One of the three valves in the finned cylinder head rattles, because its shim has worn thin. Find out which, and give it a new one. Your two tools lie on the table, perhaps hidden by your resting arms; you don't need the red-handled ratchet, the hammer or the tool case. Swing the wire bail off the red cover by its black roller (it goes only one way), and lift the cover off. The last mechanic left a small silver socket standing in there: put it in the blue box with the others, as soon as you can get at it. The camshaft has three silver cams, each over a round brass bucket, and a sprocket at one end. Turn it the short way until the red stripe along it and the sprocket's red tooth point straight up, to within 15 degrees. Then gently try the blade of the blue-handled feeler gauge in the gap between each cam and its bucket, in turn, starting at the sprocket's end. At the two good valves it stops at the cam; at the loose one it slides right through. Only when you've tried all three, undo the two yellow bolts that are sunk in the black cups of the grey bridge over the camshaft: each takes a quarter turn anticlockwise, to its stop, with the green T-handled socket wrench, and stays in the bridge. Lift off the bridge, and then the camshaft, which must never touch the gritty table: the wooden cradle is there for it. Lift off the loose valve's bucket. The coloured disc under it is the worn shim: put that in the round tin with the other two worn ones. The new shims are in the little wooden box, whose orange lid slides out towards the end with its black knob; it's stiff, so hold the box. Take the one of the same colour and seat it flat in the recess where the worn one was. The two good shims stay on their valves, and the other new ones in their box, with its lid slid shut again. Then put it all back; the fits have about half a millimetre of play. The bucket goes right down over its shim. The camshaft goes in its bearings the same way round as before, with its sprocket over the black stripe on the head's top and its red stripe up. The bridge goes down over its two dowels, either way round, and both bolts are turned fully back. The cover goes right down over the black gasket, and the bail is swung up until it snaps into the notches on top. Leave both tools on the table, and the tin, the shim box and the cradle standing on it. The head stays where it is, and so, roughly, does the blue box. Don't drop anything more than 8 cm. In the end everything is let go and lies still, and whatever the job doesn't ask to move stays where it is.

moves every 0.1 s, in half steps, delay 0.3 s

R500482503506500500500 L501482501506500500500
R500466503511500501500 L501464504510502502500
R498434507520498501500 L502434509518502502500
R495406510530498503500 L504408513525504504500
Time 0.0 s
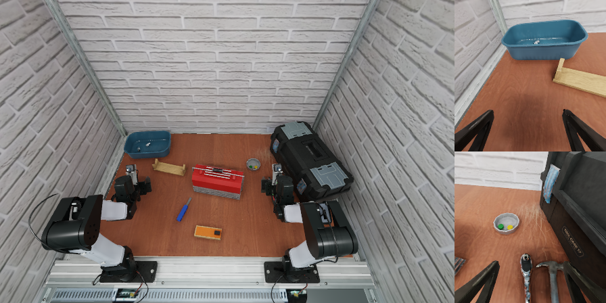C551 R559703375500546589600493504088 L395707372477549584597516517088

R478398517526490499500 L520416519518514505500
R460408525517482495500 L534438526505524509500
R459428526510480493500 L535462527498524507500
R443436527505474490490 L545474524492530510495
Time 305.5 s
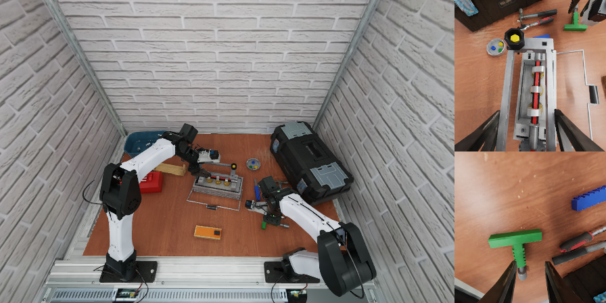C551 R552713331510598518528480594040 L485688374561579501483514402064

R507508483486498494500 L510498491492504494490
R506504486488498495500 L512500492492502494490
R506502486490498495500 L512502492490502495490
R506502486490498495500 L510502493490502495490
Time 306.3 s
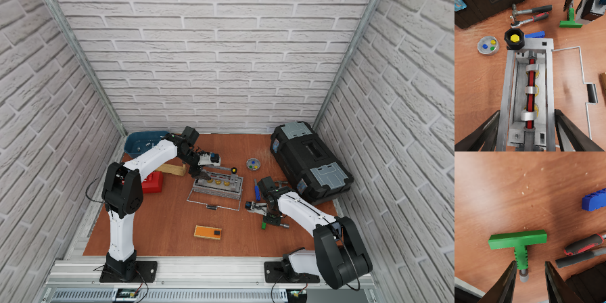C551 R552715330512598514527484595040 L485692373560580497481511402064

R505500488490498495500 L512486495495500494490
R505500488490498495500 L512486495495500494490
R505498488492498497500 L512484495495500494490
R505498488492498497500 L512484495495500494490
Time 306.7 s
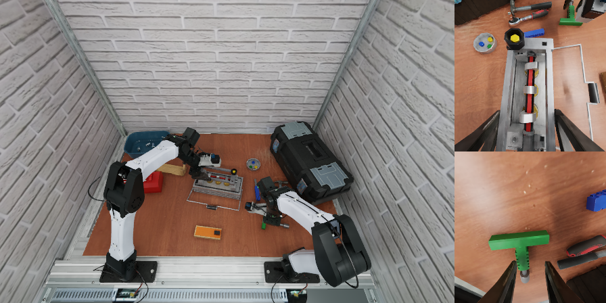C551 R552715329512598512527485595040 L485694372559580496480509402064

R503498489494498497500 L510486496495500494490
R503500492 L509484498
R502502496 L507486502
L504488502
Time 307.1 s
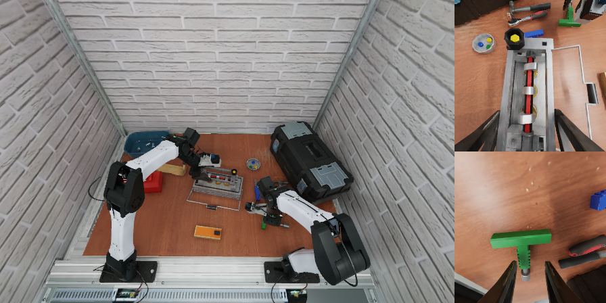C551 R553715328513599510526487596040 L486694372560580494480508402064

L501494501
hold
hold
hold
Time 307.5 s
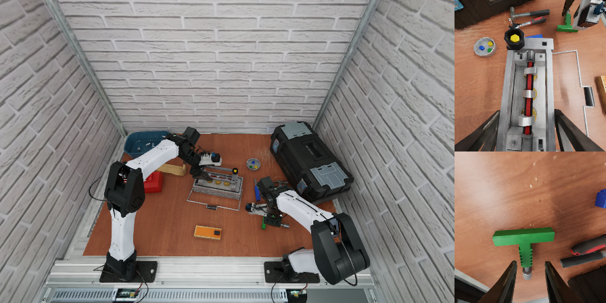C551 R553715328514599509526488596040 L487692372562579493481507402064

hold
L501506501
L501512501499502501490
L501512501
L501516499
L500518497497502500490
L500514497
L500514497
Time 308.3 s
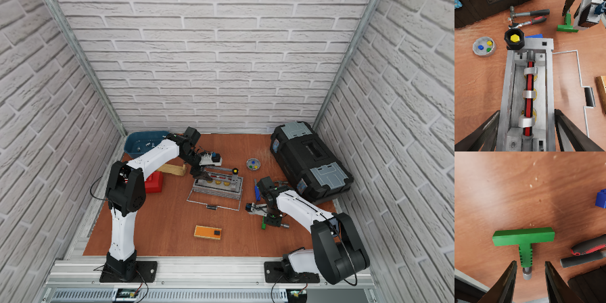C551 R553715328514599509526488596040 L487693372561579493481506402064

L500514497
L499510499
L499510499
L499510499
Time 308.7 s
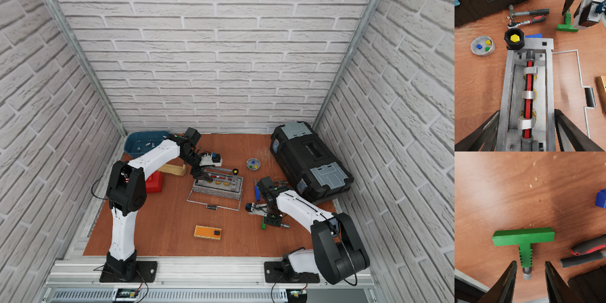C551 R553715328514599509526488596040 L487694372561579492480505402064

L499510499
L499508499
L499506499
hold
hold
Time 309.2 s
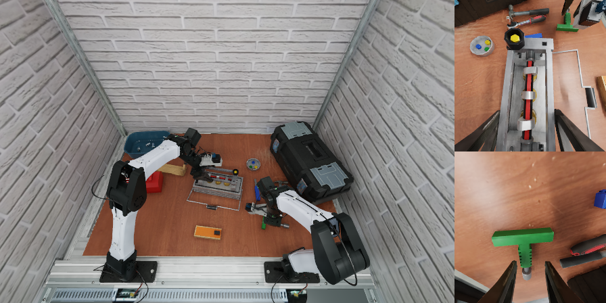C551 R553715328514599509526488596040 L487695372561578491480505402064

hold
hold
L499506499499500501490
L497512500497498503490
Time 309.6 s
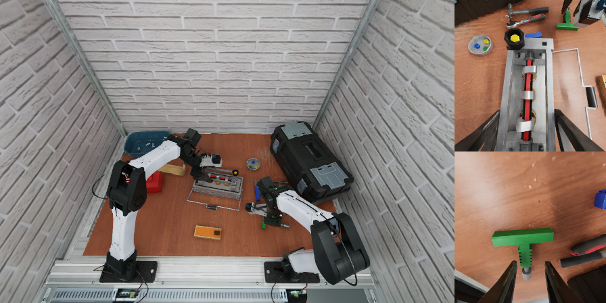C551 R553715328514599509526488596040 L487695372561578491480505402064

L499512499
L497516500496498504490
L497516500496498504490
L497514500
L497516500496498504490
L496518498494498505490
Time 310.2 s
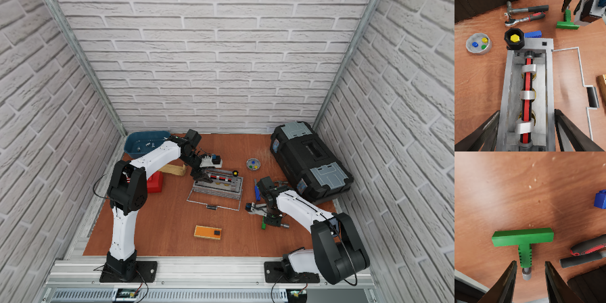C551 R553715328514599509526488596040 L487697372561579490480504402064

L496514498494498505490
L496510498496498504490
L496504498
L496502498
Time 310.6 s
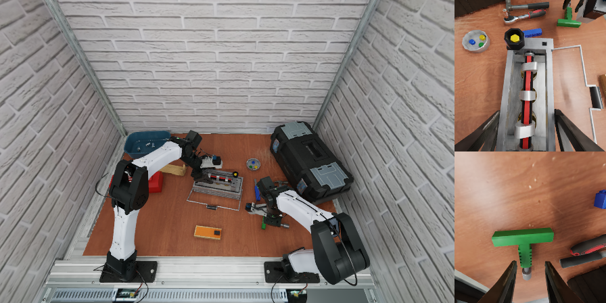C551 R553715328514599509526488596040 L487699372561579490480503402064

L496502498
L497502497
L496502498
L496502498
L496502498
L497502497
L497502497
L496502498
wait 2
R500508497493500498500
R499516493489500497500
R497520494486500496500
R496512498492500497500
R496508504493500498500
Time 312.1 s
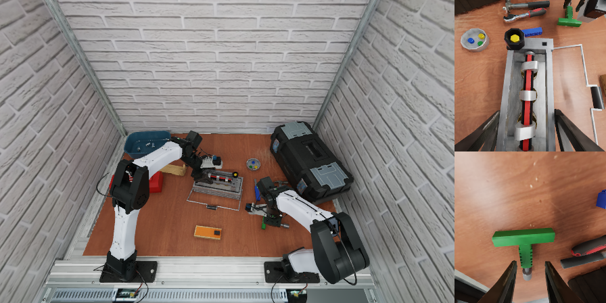C551 R553716327515599507526489596040 L487700372560579489480502402064

R495506507494502497500
R494508508492502497500
R494508508493502498500
R492502510
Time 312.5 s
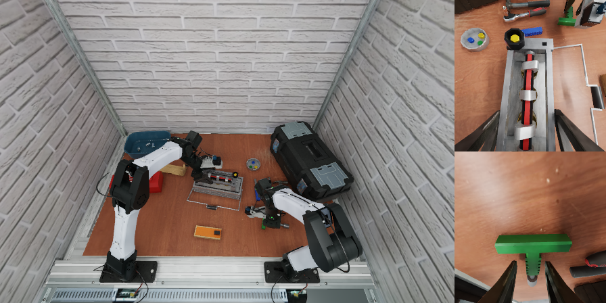C551 R554720325518598499525497597040 L487700372560579489480502402064

R495498510
R494496511
R494496511
R495496510
